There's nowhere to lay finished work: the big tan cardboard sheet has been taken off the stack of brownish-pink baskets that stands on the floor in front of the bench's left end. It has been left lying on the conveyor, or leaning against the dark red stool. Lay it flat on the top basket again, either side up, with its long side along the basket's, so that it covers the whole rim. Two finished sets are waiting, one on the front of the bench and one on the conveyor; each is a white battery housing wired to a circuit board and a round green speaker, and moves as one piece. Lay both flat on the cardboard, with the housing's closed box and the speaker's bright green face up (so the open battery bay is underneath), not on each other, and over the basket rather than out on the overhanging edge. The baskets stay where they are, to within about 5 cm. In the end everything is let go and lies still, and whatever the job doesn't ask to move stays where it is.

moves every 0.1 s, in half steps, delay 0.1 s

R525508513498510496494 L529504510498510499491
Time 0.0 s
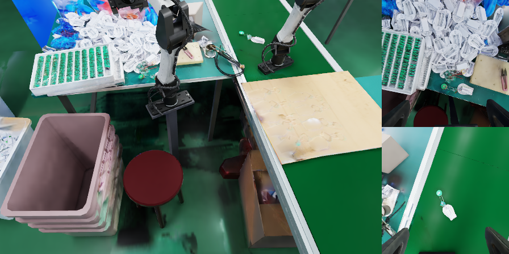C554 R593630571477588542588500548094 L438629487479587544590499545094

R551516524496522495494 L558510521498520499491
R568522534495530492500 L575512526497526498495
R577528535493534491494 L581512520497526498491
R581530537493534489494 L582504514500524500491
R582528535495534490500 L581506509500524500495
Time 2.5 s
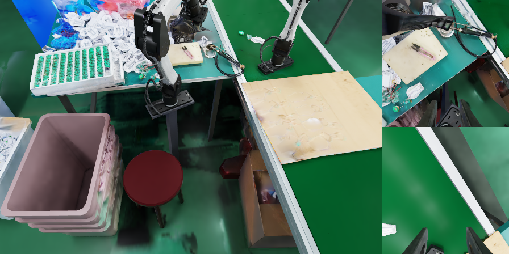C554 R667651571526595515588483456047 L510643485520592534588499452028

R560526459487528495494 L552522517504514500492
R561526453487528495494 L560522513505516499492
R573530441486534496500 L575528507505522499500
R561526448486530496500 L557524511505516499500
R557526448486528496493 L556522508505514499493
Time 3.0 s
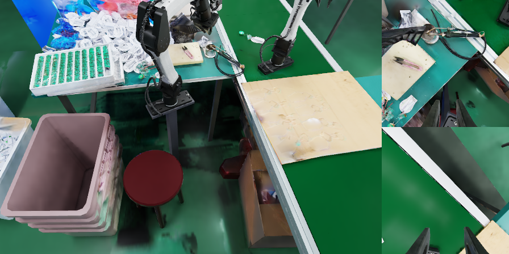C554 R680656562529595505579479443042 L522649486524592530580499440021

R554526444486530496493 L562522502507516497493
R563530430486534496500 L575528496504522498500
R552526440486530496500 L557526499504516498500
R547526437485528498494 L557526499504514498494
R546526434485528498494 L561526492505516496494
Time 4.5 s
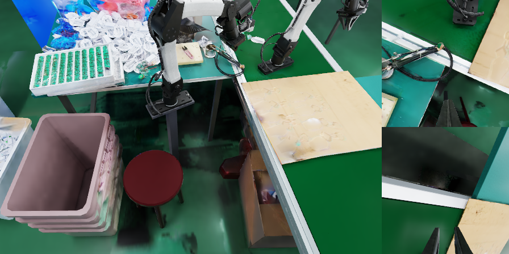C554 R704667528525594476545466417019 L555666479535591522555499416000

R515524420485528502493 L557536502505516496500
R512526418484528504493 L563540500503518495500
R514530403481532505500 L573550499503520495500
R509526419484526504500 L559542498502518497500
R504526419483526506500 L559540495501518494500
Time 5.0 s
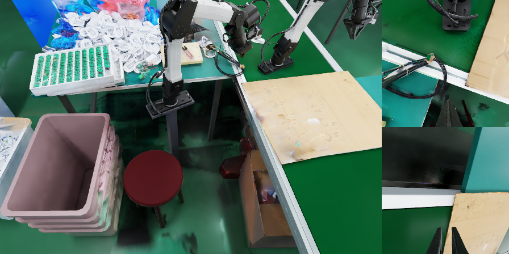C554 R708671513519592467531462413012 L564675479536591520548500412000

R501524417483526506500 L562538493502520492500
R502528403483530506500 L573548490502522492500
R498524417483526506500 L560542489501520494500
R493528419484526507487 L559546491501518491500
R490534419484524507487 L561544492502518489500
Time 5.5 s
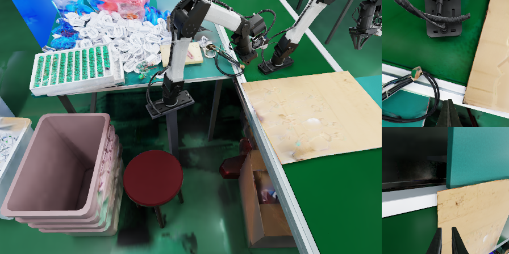C554 R710675499512591460518458411007 L573684478537591517541501409000

R489540414483526509500 L563556491501518491500
R486554410483524509500 L558572488499518495500
R488560423485518505500 L552572491499516495500
R488560439488514504500 L547564495500514493500
R494540459488508504500 L535540496501512491500
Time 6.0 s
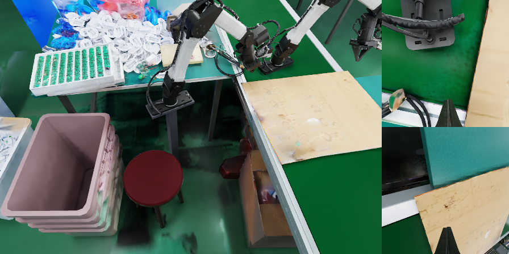C554 R708684485505589455507455411000 L581696478540591515536500407000

R499536467491504504500 L527520493500510493500
R498534473491502504500 L520508491501508494500
R491538472491502507500 L515506490500508496500
R489538472491500507500 L513508489499508497500
R489532475491500507500 L509510489498508499500
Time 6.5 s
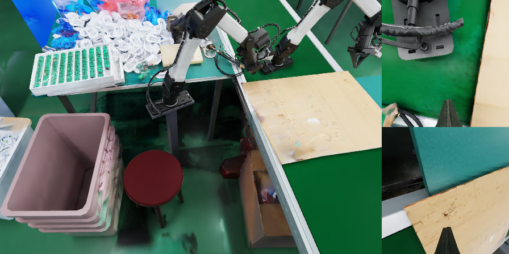C554 R708690482504589454505454411000 L584699479542589516534501406000

R491528476491500507500 L506510490498506499500
R493524477491500507500 L503508490
R491524476491500507500 L501504494
R488526477492502509500
R487522478492502509500
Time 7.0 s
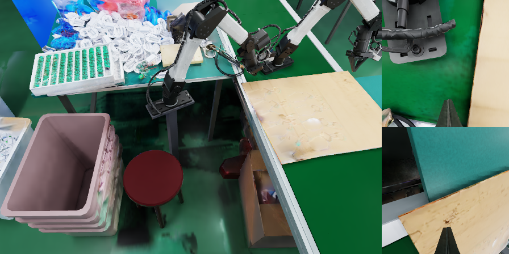C554 R708694480505589454505454411000 L585700478544589514531500405000

R488516481492502509500
R487512483492500509500
R485510482492500509500
R484510484492500509500
R484510484492502509500
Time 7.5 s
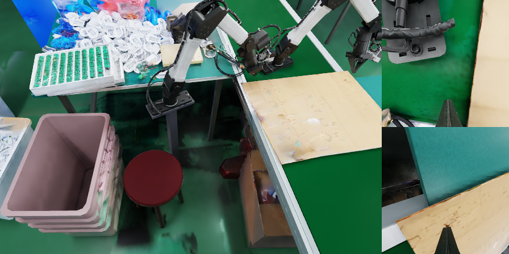C554 R709695479505589454505454412000 L585700478544589514531500405000

R486508485493502508500
R489504491494500506500
R494500494
hold
hold
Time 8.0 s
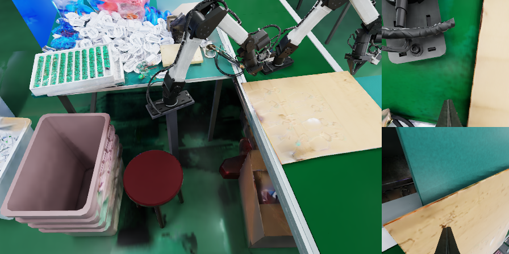C554 R707697477503587451506451413000 L585700478544589514531500405000

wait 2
L500512500
L501524498
L501530494
L505526491
L510512483
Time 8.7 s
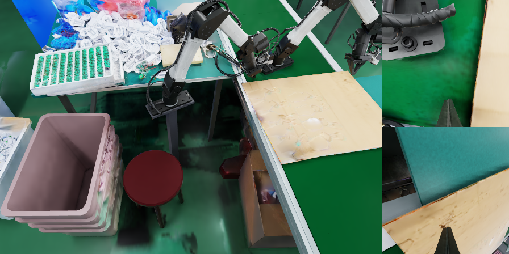C554 R707696477503587450506450413000 L584704477542590513531499405000

L514502476
L509502461499500497500
L504502451
L498502441497500501500
L493502430
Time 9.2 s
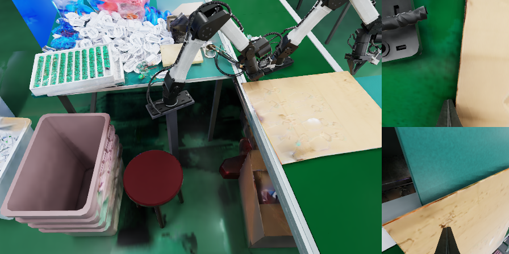C554 R707696477503587450506450413000 L587705472545588514529501404000

L491502418492504505500
L489504405490508505500
L489502402487508506500
L485504405485508505500
L484504402484508507500
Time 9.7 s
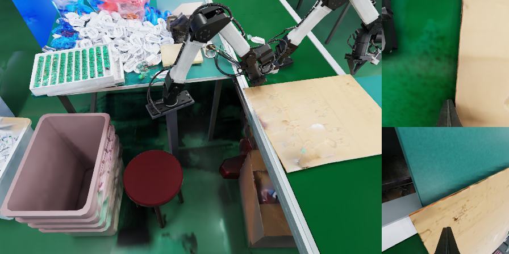C554 R707696477503587450506450413000 L589705462547587517527504404000

L484504402484508507500
L500500500500500500500
L500500500
L498500511
L498500508
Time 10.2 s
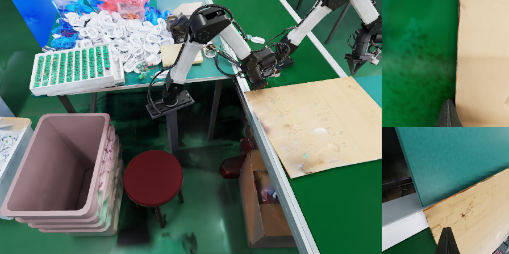C554 R707696477503587450506450413000 L589705458547587516526504403000

L498500508
L498498508486502501514
L497494510474504501507
L496492507462506501496
L498490499457510502491
L500490484466510503500
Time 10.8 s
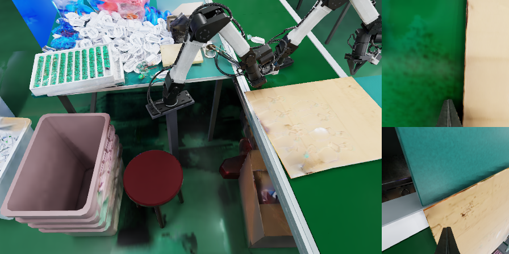C554 R707696477502587450506450413000 L589705460548588507526493404000

L500490472479508504500
L499490462489506503500
L498490461493502503500
L496490456493502503500
L493490456493500503500
